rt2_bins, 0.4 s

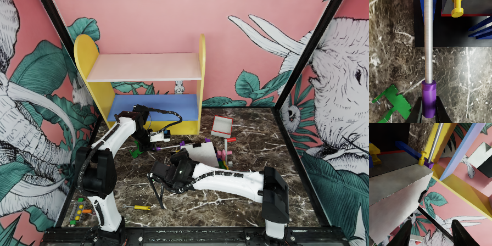R 269 30 211, 87 -15 -48, 49 40 77, 50. L 357 182 122, 4 -31 -95, -99 -14 1, 15. Camera -112 36 878, 64 0 -77, -1 -100 0

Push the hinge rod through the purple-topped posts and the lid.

0 128 128 128 128 128 128 119 129 120 128 128 128 128 255
